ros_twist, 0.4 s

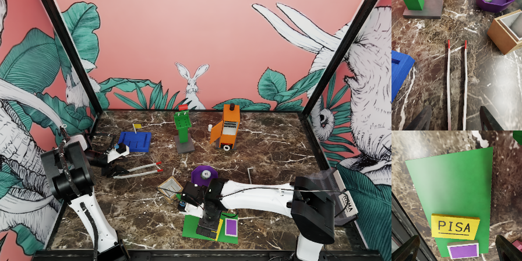R 130 2 59, 1 1 -100, 96 -27 1, 94. L 353 352 70, 17 -71 -68, -97 -26 3, 59. Camera -129 65 887, 64 -1 -77, 0 -100 2

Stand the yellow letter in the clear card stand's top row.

right_twist: {linear: {x: -0.002, y: -0.003, z: -0.036}, angular: {x: 0.00, y: 0.00, z: 0.00}}
right_gripper: {position: 0.094}
left_twist: {linear: {x: 0.000, y: 0.000, z: 0.000}, angular: {x: 0.00, y: 0.00, z: 0.00}}
left_gripper: {position: 0.060}
